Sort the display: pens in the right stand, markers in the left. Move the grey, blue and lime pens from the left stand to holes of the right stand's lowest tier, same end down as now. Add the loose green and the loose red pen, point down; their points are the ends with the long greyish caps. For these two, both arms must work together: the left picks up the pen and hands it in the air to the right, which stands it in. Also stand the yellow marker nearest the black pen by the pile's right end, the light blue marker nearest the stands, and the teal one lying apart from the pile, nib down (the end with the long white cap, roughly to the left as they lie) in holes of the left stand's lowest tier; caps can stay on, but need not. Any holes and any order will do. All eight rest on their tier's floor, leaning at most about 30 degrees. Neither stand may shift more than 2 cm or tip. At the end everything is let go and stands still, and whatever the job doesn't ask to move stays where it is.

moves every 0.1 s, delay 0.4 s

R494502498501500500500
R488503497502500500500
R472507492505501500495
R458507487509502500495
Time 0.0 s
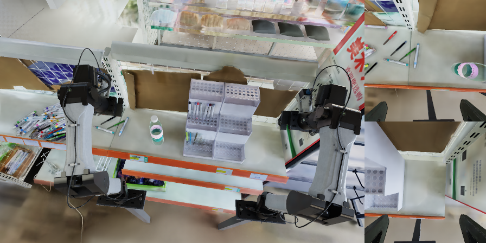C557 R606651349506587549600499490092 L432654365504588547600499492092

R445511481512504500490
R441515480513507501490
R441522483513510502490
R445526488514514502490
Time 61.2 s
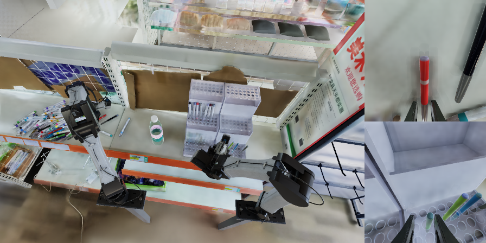C557 R549703350535540585592500462028 L383726396501600498568498426015

R492483495503500508500 L500500501500500500495
R491485498504500508500 L500500501500500500495
R492487500503500507500 L500499501500500500505
R492488500503499505500
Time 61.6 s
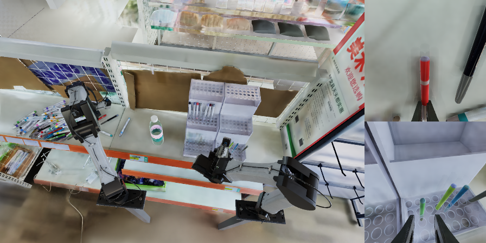C557 R550702345535542584593495464028 L383726396501600498568498427007

R492488501503499505500
R493488500502499504500
R495489500502500503500
R496493501
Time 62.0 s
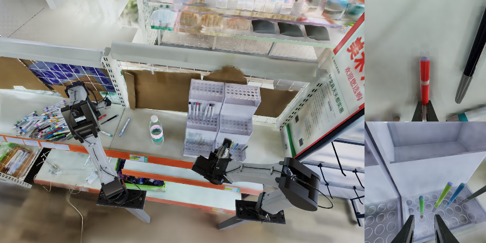C557 R550701344534542584593498463028 L383726396501600498568498427007

R498497501
hold
hold
hold
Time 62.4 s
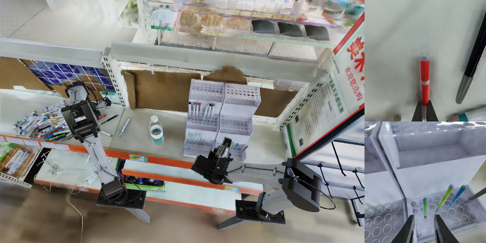C557 R548699345532542585593502464028 L383726396501600499568498427007

R499496499501497500500 L500493500
R499494498501494500500 L500487500
R500491496501491499500 L501474501
R503494494499488495500 L502465501503500501500
R503496493498486493506 L509463497505500500500
R502498493497485492506 L516460493508500500500
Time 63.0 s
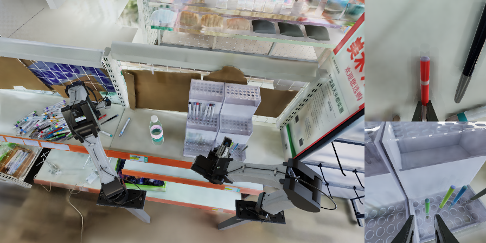C557 R546696345529541586593508465028 L384725396502600497568497427007

R501500492496485491506 L530449485511499499500
R500502492496484490500 L541442478514499497500
R499502492496484491500 L551439475517499496500
R498503492497483491500 L556441472517498494500
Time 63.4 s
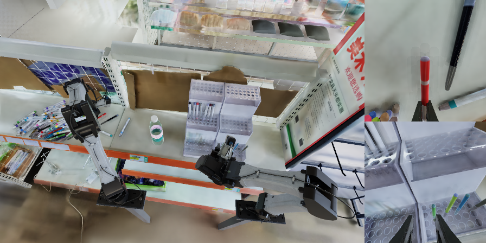C557 R546690344518538591596513476033 L386720394504600496568495427007

R496503492497483492500 L560443472517498493500
R496504493497483491500 L561445472518497492500
R494505493497483491506 L562447472518497491500
R493505494497482492506 L562448471518497490500
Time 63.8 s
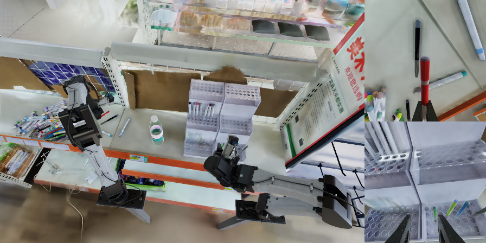C557 R546685342506537593598513488036 L400703385506599509568502426007

R493506495497482492500 L563451469518497489500
R492506495497482493500 L564455466517498488500
R493507496498483493500 L565459464517499485500
R492507496498483493500 L565463462516500483500
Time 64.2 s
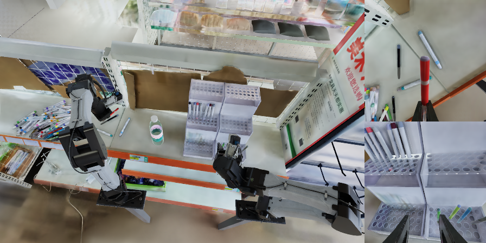C557 R544681340493535593599512503042 L419686377513596527568511428007

R491507497498483493500 L566469460516501481500
R490507497498483494500 L567473459515503479500
R488507497498482494500 L566482460514505476500
R488507496499482495500 L564489462512507473500
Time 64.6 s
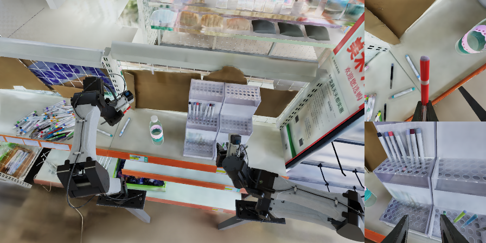C557 R543678339481534592598512515042 L437673367522588542568516429007

R487506496499482495500 L566501467508510471500
R486506496499481495500 L567509471505512470500
R485506497499481495500 L569521477502514471500
R484503497499481496500 L569529482499514473500
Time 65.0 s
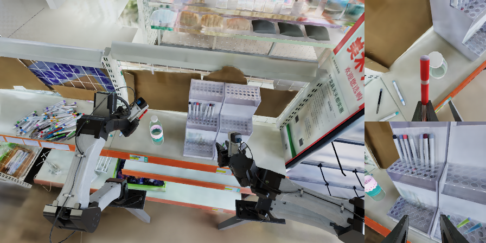C557 R541675339468534589595511529042 L463663354547567557564518426007

R483501496500481497500 L566537486498513476500
R482497496500480499500 L563544489497513479500
R482494496501480500500 L555552494496510483500
R482491496501480500500 L548556497497507486500
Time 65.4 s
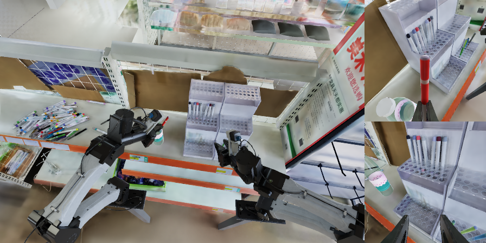C557 R539674339459535584591510540042 L486663348574541553554511417007

R480489496502480500500 L537550500496504492500
R479489497502479500500 L528543503496501497500
R476493499502479500500 L516526505497498499500
R473494501502478500500 L508518505498497500500
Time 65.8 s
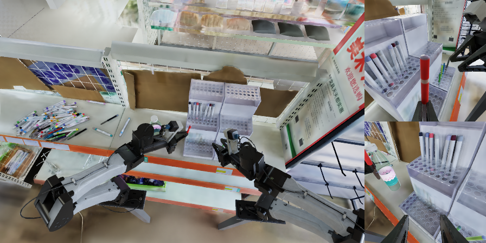C557 R537673339447535577584509553042 L513674344592512537536502407007

R470499505501481500500 L500506505500496499500
R468503509501484500500 L497500504501496499500
R469508511501489499500 L496496503501497499500
R472511513501492499500 L495495502502497498500
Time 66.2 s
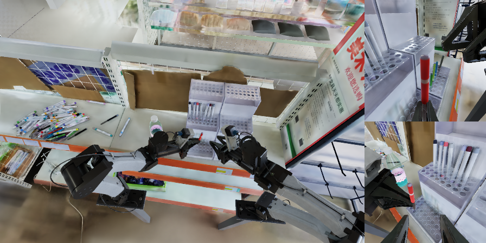C557 R532670341436534569575510565042 L522685344594512532533497406007

R478509511500494499500 L495495502502497498500
R483507507500495499500 L495496502502497499500
R488502502501495500500 L496498501
R491500500501495500500 L496498500
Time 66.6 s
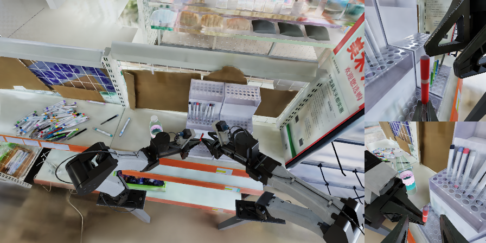C557 R523672346430533564569510571042 L523687345594513533533497406007

R493500498501495500500 L497498499
R493500498501495500500 L498499499
R493501498501495500500
R493501498501495500500
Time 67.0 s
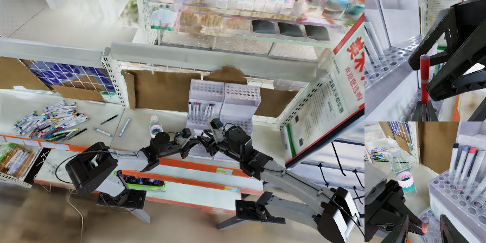C557 R521673348430534563569510571042 L522686346593512535535497407007

R494501498500496499500
R496500498500497499500
R498499499
hold
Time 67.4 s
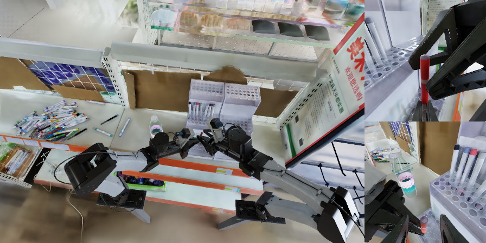C557 R520673348429533562568509573042 L522685346593511536536498407007

R501502500
R501502500
R501502501
hold
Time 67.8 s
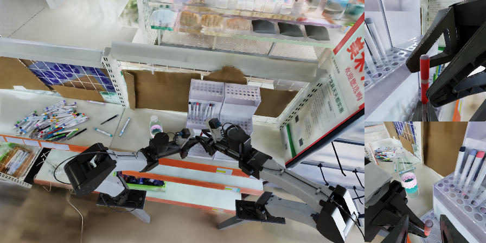C557 R519673348427533560566509575042 L522685346593511536536498407007

hold
hold
hold
hold
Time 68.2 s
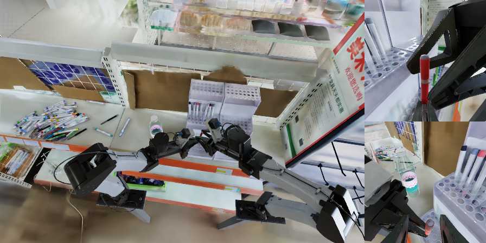C557 R519673348427533560566509575042 L522685346593511536536498407007

R502500502500501500495
R503500504500500500495
R503500503500500500490
R502500503500500500490
R501500501500500500491
R501500501500500500495
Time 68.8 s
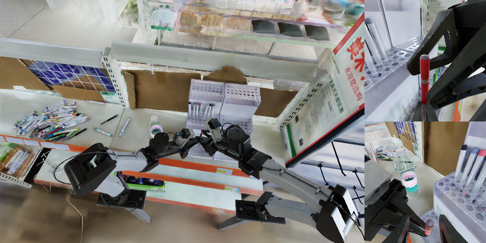C557 R519673348427533560566509575037 L522685346593511536536498407007

R502500501
R502500501
hold
hold
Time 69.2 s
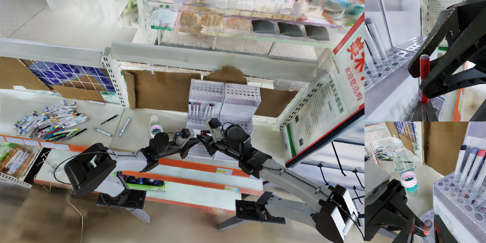C557 R519673348427533560566509575025 L522685346593511536536498407007

R500500500501500500495
R500500500501500501495
R500500500500500500490
R501501500500500500490
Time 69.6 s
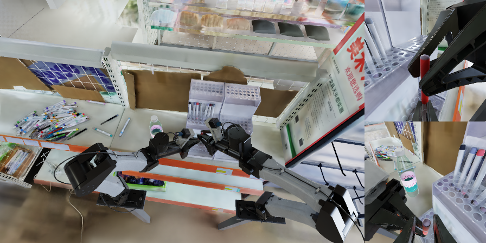C557 R520673348427534560566509575024 L522685346593511536536498407007

R501501500500500500492
R500501500500500500495
R500501499500500500495
R500501499500500500495
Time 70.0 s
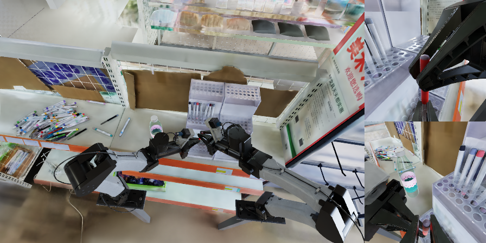C557 R520673348427533560566509575013 L522685346593511536536498407007

R500501499500500500495
R500501499500500500505
L500500500500500500524
L500500500500500500524
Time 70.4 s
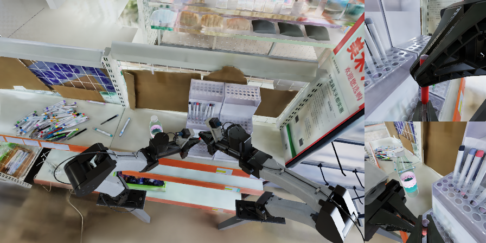C557 R520673348427533560566509575007 L522685346593511536536498407007

L500500500500500500513
hold
hold
hold
L493499497
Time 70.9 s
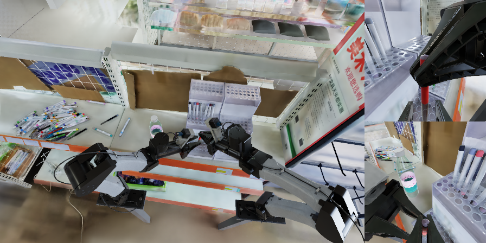C557 R520673348427533560566509575007 L522685346593511536536498407029

R501502500 L487498495
R505502499500504500500 L471493488500501503500
R508503498500508500500 L459489482500502505500
R518503496499519499500 L444481477502503515500
R525504494499528499500 L438477473503506524500
R534506496499537498500 L435466477507507528500
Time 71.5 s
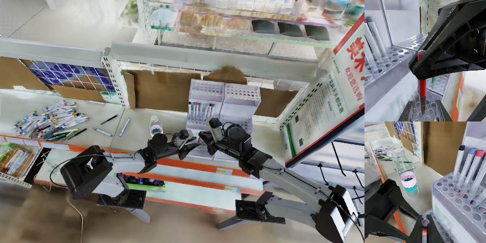C557 R520674348427533560566509575007 L518687343592516536536497407029

R540507501499543498500 L437452486513508527500
R542507506499547498500 L438456495513509529505
R543504509501549499500 L439464502511509531505
R540497511503549501500 L442471515509512530500
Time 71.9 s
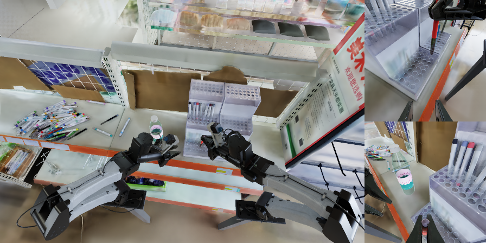C557 R523675344436535569575507566007 L495690335583545532538496408029

R535489512505549503500 L443478525507514530500
R529483511508546506500 L440489536504516529500
R524482510510543508500 L436498542502518529500
R517482509512536511500 L431509544501519528500
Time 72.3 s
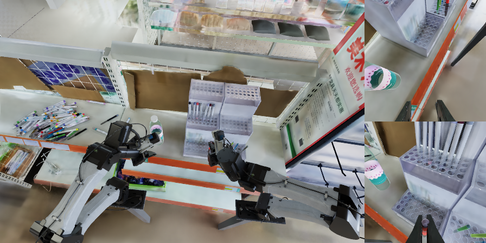C557 R534683342476544586596498528007 L467680331558575530536509407034

R510482508513530513500 L429517542499519527500
R507487506513525512500 L428525539496519526500
R504492506512523511500 L428527537496518525500
R501502505511518510500 L428532538495517524500
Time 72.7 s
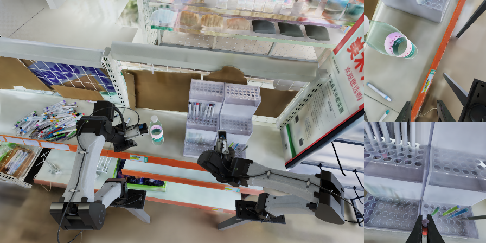C557 R543684343517545588598488487007 L447680343537590521523513404034

R497510506511513510500 L429535536493515524500
R497510505509508508500 L435536537493513523500
R498508504507504505500 L439536536493511522500
R500504503506502502500 L449531532493509519500
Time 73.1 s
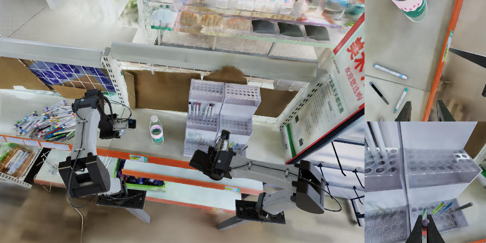C557 R546684344535542584594489467007 L428689355519597512507510401034

R502502502505501499500 L456527527494507517500
R502499503504501498500 L467527520496504513500
R501498503504501497500 L475529515498502510500
R501497503504501497500 L484525508498501506500
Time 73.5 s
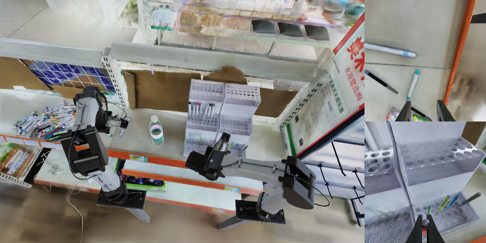C557 R545689344538541583591499459007 L410702367499600504491504400034

R501497502504501497500 L491524499496500502500
R501497502503501498500 L494518496496499500500
R500497502 L495513497497499500500
R500497501 L496510497497499500500
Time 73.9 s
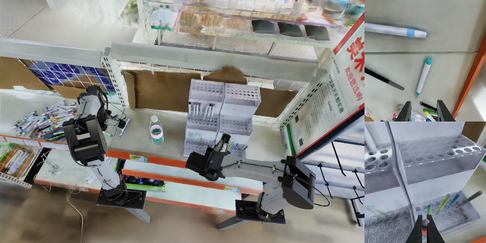C557 R546689344538541583591500459007 L401711376485599504485502401034

R500498501 L496510497497499500500
R499498500 L496510498497499500500
R498499500 L496509498
R498499500 L496508498
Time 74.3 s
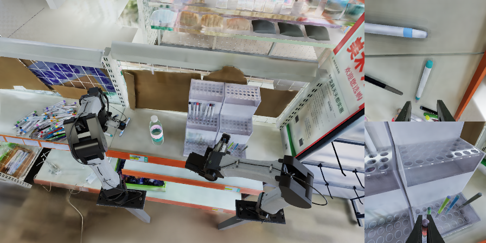C557 R546689345539538584591500458007 L401713375485599503485501401034

R498499501 L497504499
L498502499
hold
hold
